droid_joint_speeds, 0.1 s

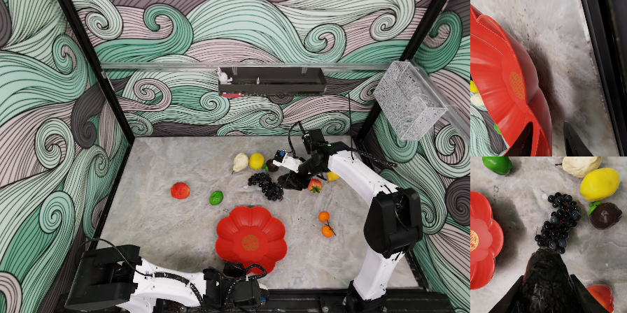R joints 15 107 89 -54 -21 -45, 389 -138 140, 18 42 -89, 89 -45 -3, 51. L joints -86 81 31 -19 -34 33, 106 48 39, 57 -27 -77, -70 32 -64, 36. Camera -119 59 883, 64 0 -76, 0 -100 0

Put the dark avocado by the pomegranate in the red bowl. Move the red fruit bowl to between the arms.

[0.20, -0.15, -0.23, 0.12, 0.08, 0.18, 0.88, -0.28, -0.37, 0.23, -0.80, -0.09, -0.33, 0.61]
